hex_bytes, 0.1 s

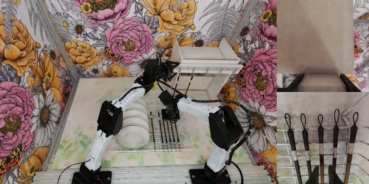R 184 808 455, 1 99 16, 100 -1 0, 17. L 215 536 633, 89 1 45, 1 -100 1, 59. Camera 868, -1 76 65, 100 1 0

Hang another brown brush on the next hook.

7FF7F9823800800800CFF8008008008008008007ED
